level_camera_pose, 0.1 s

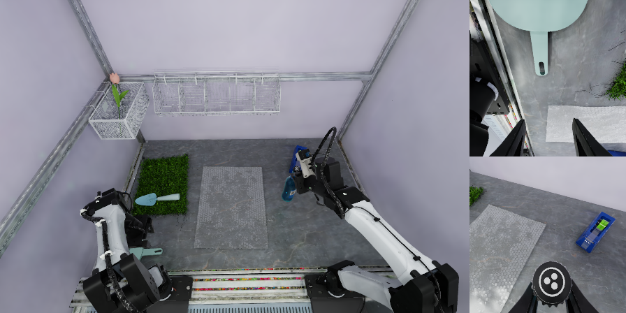R 236 667 461, -29 60 75, 93 0 36, 30. L -306 765 253, 22 98 -1, -3 1 100, 49. Camera 894, 0 77 64, 100 0 0
R559667365471560575593500536030 L423691313522598499497501600049

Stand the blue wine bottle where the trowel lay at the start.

R559669365471560575593500537000 L424691313522598499497501600049
